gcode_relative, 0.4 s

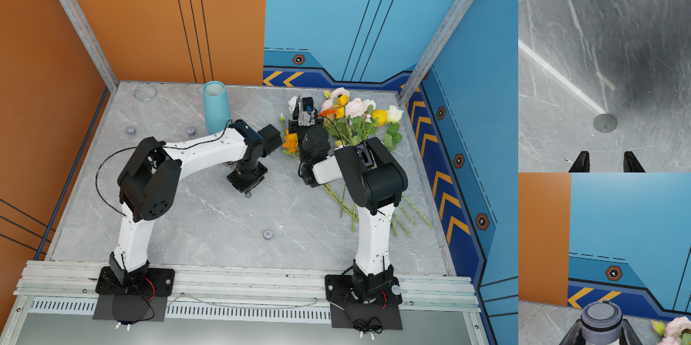R 508 -139 178, 98 10 16, 8 -99 12, 25. L 272 17 48, 0 -1 -100, 71 -70 0, 26. Camera -139 -12 837, 51 0 -86, 3 -100 2

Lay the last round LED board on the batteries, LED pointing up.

T1 G91 G1 X0.0 Y0.0 Z0.0 A0.0 B0.0 C0.0 S0.0
T2 G91 G1 X0.0 Y0.3 Z-14.3
